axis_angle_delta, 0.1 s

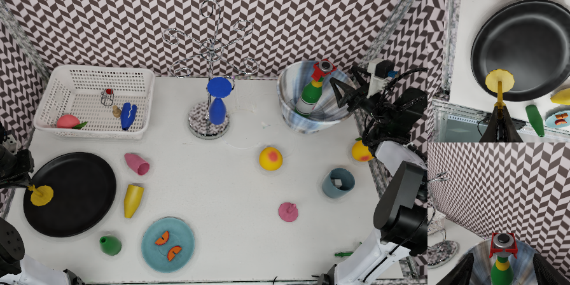R 530 -382 258, 86 51 2, 51 -86 2, 75. L 268 448 141, -5 -3 -100, 40 -92 1, 7. Camera -12 4 851, 49 -4 -87, -2 -100 3

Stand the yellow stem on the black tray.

right rotation: -0.02 0.18 0.98 0.2; gripper: 7.6
left position: 3.0 0.9 -1.3; rotation: 0.09 -0.23 -0.97 5.5; gripper: 0.0
